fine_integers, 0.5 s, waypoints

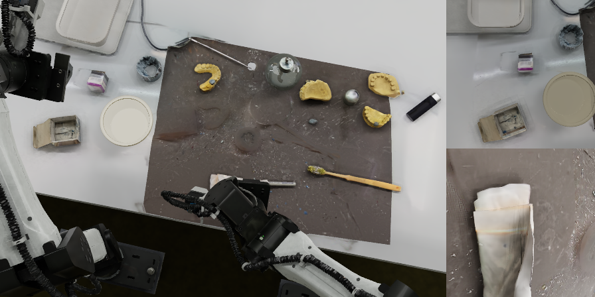R 187 -7 42, 52 21 -83, 84 7 54, 9. L 261 339 310, 47 -1 -88, -2 -100 0, 94. Camera 4 -10 1101, 23 5 -97, 22 -98 0
18686,-697,4239,18365,20890,7600,851,26115,33911,30962,30440,-249,7654,9400

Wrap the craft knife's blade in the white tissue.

19664,-505,4744,18261,19711,8835,346,26094,33821,30953,30480,-192,7724,9400
